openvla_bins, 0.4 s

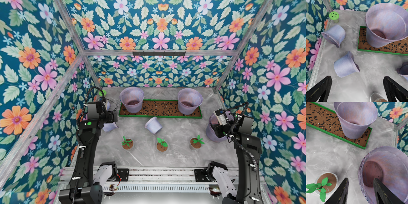R 378 135 725, -10 -12 99, 93 -36 5, 46. L -279 77 754, -6 -11 99, 100 -6 5, 90. Camera 890, 0 -62 -79

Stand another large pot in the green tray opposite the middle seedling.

129 134 137 124 126 134 130 128 128 128 128 128 128 254
